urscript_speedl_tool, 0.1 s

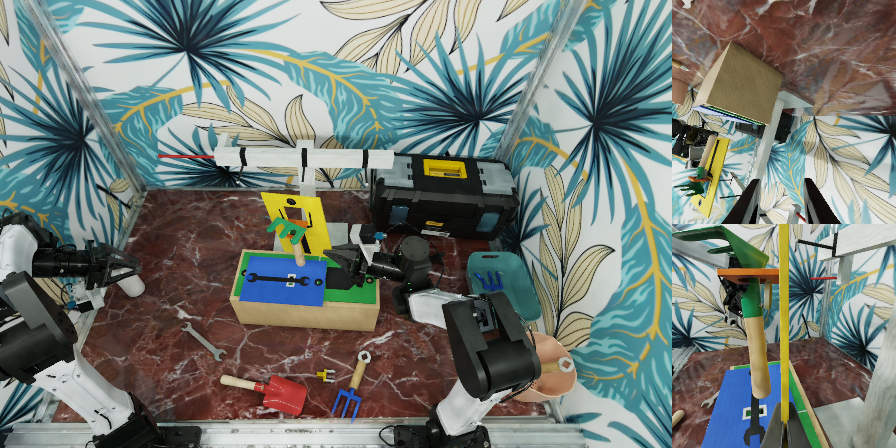R -2 662 447, -97 -5 25, 25 0 97, 4. L -437 696 428, 74 59 33, -57 27 78, 33. Camera 896, 1 78 62, 100 -2 0

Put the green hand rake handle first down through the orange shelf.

speedl(in_tool([0.012, 0.027, -0.017, 0.05, -0.02, 0.06]), a=5) # right
rq_move(255) # right
speedl(in_tool([0.000, 0.000, 0.000, 0.00, 0.00, 0.00]), a=5) # left
rq_move(163) # left
